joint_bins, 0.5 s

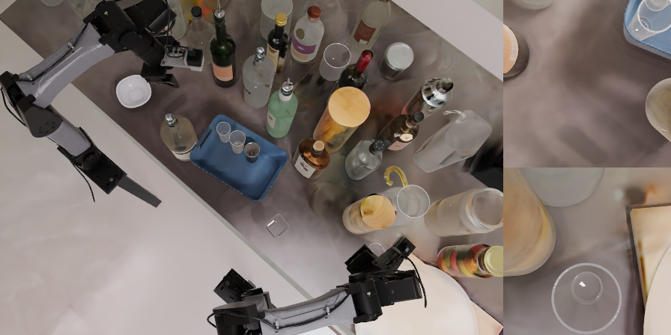R joints -37 77 64 -51 -15 -29, 284 -463 168, 50 -3 -87, -7 -100 0, 70. L joints -11 91 99 -82 18 45, 310 202 251, 20 -34 -92, -86 -52 1, 54. Camera 82 -225 1218, 17 13 -98, 65 -76 1

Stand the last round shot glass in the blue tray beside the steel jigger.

133 142 118 153 130 132 192 128 128 128 128 128 129 149
